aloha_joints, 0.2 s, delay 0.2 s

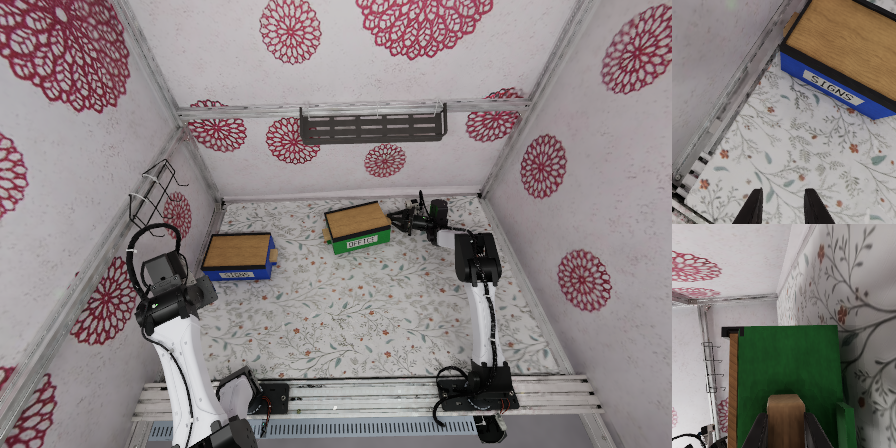R joints 0 151 102 28 -67 75, 588 -147 59, 36 92 -13, -9 -11 -99, 22. L joints 29 55 63 -63 -1 -1, 207 422 229, 50 28 -82, 50 -87 0, 28. Camera -115 52 888, 64 1 -77, -2 -100 -3
[0.509, 0.969, 1.108, -1.103, -0.012, -0.023, 0.30, 0.000, 2.635, 1.788, 0.484, -1.173, 1.301, 0.24]

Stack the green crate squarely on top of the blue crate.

[0.509, 0.969, 1.108, -1.103, -0.012, -0.023, 0.30, -0.003, 2.554, 1.778, 0.588, -1.212, 1.456, 0.00]
